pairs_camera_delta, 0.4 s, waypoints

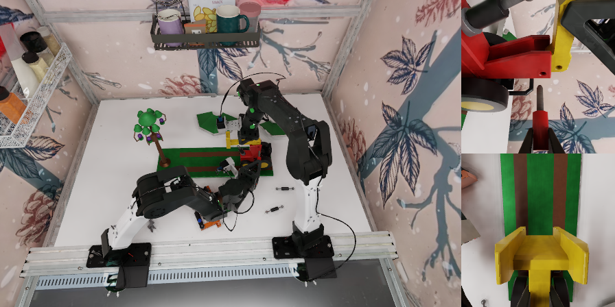R 41 -47 928, -26 57 78, -2 -81 58, 16. L 100 37 904, 54 -70 47, 1 -55 -83, 13. Camera 893, 0 -55 -83

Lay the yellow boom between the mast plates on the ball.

R: position x=+0 y=+3 z=+2 rotation rx=-0.6 ry=-0.1 rz=+0.1 grip=-16 | L: position x=+0 y=+0 z=+0 grip=-13
